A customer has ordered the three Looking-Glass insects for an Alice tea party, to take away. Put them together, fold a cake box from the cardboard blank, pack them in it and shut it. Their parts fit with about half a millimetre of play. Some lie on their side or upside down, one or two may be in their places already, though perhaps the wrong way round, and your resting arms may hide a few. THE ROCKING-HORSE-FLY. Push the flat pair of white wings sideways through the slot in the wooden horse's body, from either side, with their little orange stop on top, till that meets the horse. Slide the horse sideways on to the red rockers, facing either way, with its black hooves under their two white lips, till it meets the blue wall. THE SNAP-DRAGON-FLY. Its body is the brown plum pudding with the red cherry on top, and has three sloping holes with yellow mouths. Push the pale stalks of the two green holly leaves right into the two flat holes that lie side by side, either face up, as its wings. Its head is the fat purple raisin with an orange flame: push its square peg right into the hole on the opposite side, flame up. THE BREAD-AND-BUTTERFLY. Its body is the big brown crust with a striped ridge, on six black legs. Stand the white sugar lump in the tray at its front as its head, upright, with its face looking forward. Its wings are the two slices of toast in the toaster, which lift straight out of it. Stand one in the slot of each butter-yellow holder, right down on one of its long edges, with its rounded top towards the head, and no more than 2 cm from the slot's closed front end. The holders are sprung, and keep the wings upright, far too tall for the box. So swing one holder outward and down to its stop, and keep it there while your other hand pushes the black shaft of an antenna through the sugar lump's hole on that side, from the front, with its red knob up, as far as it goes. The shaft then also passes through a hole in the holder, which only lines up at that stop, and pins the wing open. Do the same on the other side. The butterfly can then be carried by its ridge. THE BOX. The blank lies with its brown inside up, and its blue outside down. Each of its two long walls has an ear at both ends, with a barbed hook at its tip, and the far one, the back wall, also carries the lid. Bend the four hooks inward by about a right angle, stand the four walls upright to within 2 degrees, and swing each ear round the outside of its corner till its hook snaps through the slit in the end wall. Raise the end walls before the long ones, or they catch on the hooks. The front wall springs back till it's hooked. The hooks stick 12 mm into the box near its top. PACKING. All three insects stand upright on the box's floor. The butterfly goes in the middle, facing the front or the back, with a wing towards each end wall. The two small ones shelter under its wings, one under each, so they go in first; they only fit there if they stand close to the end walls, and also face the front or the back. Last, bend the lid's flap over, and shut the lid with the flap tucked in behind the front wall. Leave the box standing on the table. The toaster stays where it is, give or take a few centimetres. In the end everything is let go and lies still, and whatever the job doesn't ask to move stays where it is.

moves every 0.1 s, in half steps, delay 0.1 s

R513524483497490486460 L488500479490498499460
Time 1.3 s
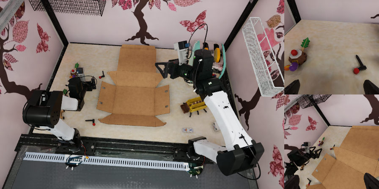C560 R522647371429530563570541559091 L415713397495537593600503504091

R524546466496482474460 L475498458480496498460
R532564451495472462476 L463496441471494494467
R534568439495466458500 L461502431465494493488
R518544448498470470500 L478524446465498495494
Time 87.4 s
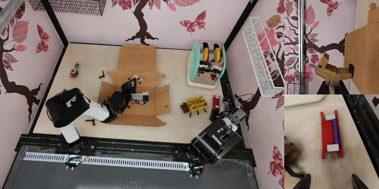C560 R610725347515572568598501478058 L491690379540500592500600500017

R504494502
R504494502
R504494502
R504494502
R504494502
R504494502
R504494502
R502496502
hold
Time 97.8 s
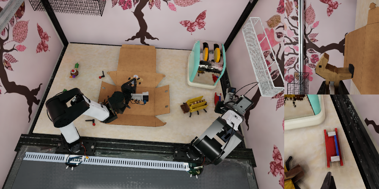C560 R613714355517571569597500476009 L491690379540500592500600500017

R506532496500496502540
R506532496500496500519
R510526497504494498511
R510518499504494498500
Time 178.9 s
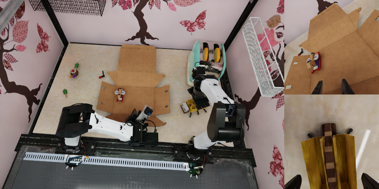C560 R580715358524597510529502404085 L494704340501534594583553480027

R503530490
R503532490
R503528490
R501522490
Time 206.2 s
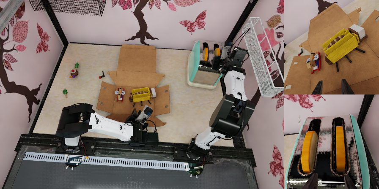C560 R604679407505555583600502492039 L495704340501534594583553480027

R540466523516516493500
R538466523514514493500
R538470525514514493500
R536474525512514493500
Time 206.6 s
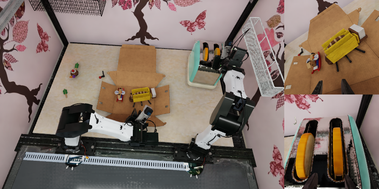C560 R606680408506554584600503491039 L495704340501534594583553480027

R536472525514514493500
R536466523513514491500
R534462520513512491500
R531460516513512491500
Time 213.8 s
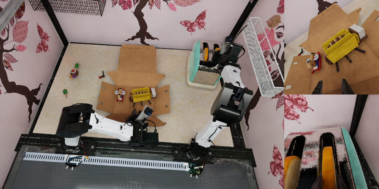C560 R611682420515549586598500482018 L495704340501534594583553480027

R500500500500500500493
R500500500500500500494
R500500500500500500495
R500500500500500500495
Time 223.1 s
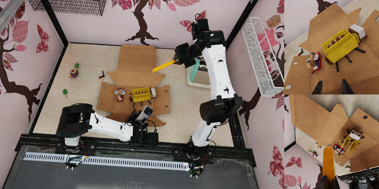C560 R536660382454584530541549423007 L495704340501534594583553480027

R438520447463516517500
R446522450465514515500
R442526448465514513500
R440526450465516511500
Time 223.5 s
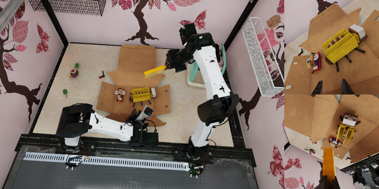C560 R527665377451586518534537414007 L495704340501534594583553480027

R442526454467514511500
R443532456469514510500
R445542460469516508500
R445550460466516507500
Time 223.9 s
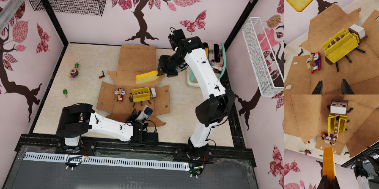C560 R518672371450586507527523407007 L495704340501534594583553480027

R458528469477512508500
R468526480483510507500
R477530488484508505500
R477536486484506503500
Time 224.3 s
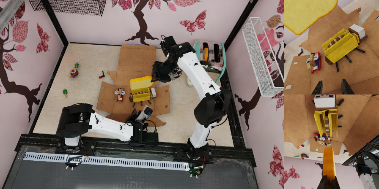C560 R512679368449586500521513403007 L495704340501534594583553480027

R479530486486504503500
R483530489488502501500
R489528493488500501500
R491528493490500501500
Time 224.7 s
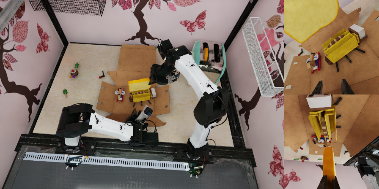C560 R510684367449586499518509402007 L495704340501534594583553480027

R493528490490498501500
R495526490490498501500
R493524490490498501500
R493526490490498501500
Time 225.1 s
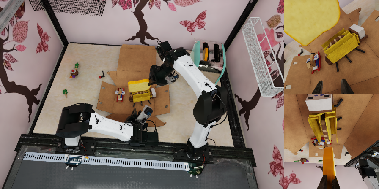C560 R509687368449586498518508402007 L495704340501534594583553480027

R495522488490498501500
R495516488490498501500
R497510486490498501500
R497508486490498501500
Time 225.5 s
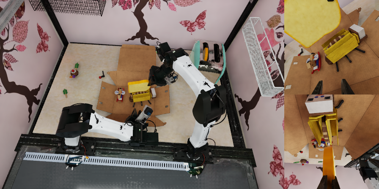C560 R509689369449586498518508402007 L495704340501534594583553480027

R497506484490498501500
R497506484490498501500
R497506484492498501500
R497506484492498501500
R497506484490498501500
R499506484490498501500
R499506484490498501500
R499506484490498501500
R499506484490498501500
R499506484490498501500
R499506484492498499500
R501506488494498498500
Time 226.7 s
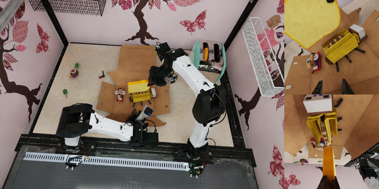C560 R508689368449586496518506402007 L495704340501534594583553480027

R501504490
R499502492
R500502494
R500502494
R498512494
R496520496496498498500
R496524498
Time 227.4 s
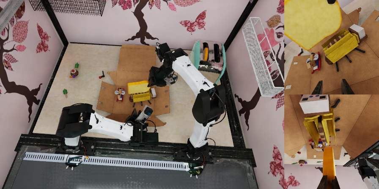C560 R509690367449586494518504402007 L495704340501534594583553480027

R494518500
R494516500500496500500
R494516500
R494518502500496500500
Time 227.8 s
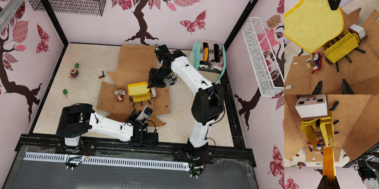C560 R508693367450586493518503402007 L495704340501534594583553480027

R494522502
R494516502
R494510500
R494504500
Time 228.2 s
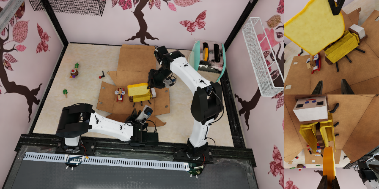C560 R508695368450586492519501402007 L495704340501534594583553480027

R496502498
R496502498
R498502498
R498502498
R498502498
R498502498
R498502498
R498502498
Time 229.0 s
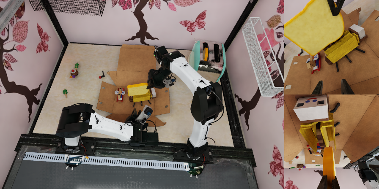C560 R508695368450586492519502402007 L495704340501534594583553480027

hold
hold
hold
hold
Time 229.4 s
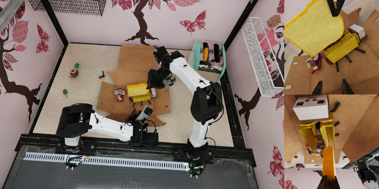C560 R507696367450586492520502402007 L495704340501534594583553480027

R500506500498498498500
R500512500
R500518500
R502518500
R502520500
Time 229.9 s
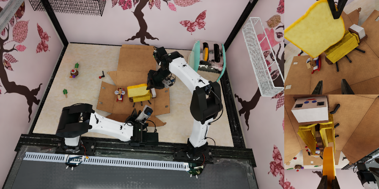C560 R507697367451586491521501402007 L495704340501534594583553480027

R500512502
R500506504
R500500506
hold
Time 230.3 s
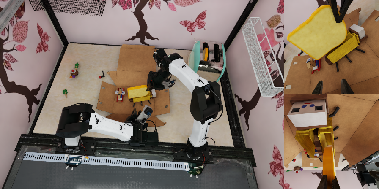C560 R508699367451586490521501402007 L495704340501534594583553480027

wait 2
R500506502
R502512502
R502514502
R502516500
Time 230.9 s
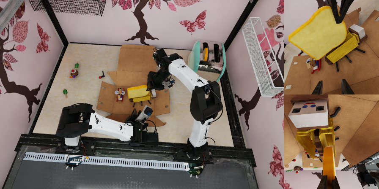C560 R507700367451586490521501402007 L495704340501534594583553480027

R502516502
R502516502
R502510502
R502506500
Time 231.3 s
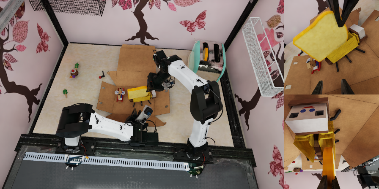C560 R507703367450586491521502402007 L495704340501534594583553480027

hold
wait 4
R502508500
R502514500
R502516500
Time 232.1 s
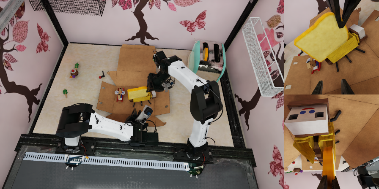C560 R507704367450586491521502402007 L495704340501534594583553480027

R502516500
R502518502502500500500
R502520502
R502514502
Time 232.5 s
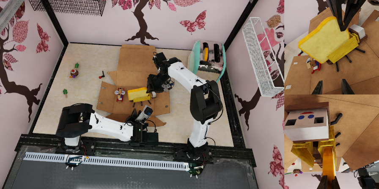C560 R507706367450586491521502402007 L495704340501534594583553480027

R500506502
hold
hold
hold
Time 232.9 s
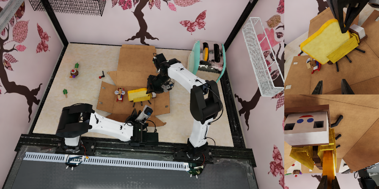C560 R507707367450586491521503402007 L495704340501534594583553480027

hold
R502506500
R502512500
R502518500
R502518500
R500514500
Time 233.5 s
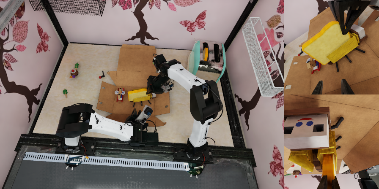C560 R507709367450586492521503402007 L495704340501534594583553480027

R500508502
R502504500
hold
hold
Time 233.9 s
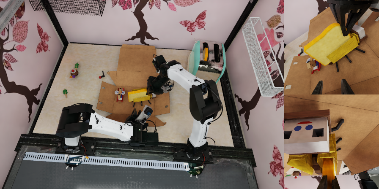C560 R507710367450586492521503402007 L495704340501534594583553480027

hold
hold
R500500500
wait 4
R500500500500500500526
R500500500500500500526
R500500500500500500516
hold
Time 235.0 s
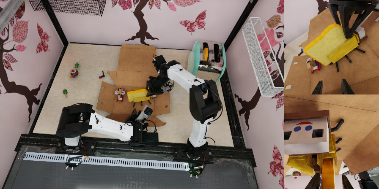C560 R507710367450586491521503402032 L495704340501534594583553480027

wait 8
R510482501
R520466502
R529448506
R533434510
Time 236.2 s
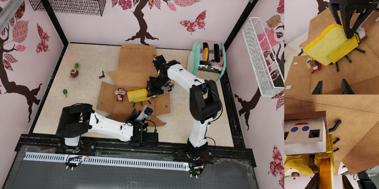C560 R508709367451587490522501403032 L495704340501534594583553480027

R527444508
R518460501
R508470497
R504472500504500504500
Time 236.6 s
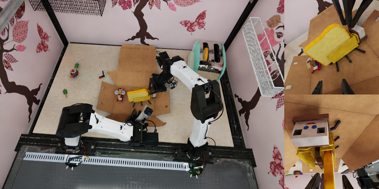C560 R512705368452587489522500402032 L495704340501534594583553480027

R502470504506500506500
R502470506508500505500
R502470506508502505500
R502470506506502506500
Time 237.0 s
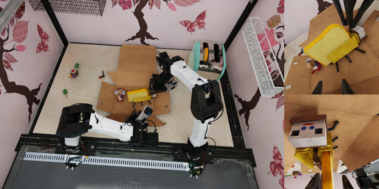C560 R512705367452587489522500403032 L495704340501534594583553480027

R502470506506502506500
R502470506506502506500
R502470506506502506500
R502470506506502506500
R500472506506502506500
R498478504506500504500
R498488502
R498496500
